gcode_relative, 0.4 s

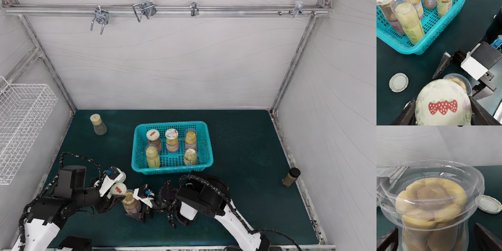R 191 163 51, 8 99 -11, 100 -8 -1, 91. L 191 191 163, 47 -54 -70, -76 -65 -1, 59. Camera -127 -50 895, 65 -2 -76, -1 -100 1

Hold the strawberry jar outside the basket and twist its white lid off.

T1 G91 G1 X0.0 Y0.0 Z0.0 A0.0 B0.0 C0.0 S92.0
T2 G91 G1 X0.7 Y2.4 Z3.8 A-0.7 B-1.1 C0.6 S38.1
